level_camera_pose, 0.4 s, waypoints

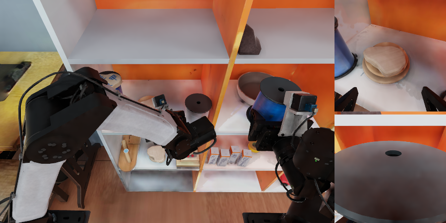R 247 366 307, 1 13 99, 100 1 -1, 75. L -30 513 410, -33 39 86, 93 -3 38, 94. Camera 862, -1 76 65, 100 1 0
R562591327501513599600501499075 L492628353467539586593497538094

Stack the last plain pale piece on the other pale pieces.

R562592327501514599600501499034 L482629370460537584591501542095
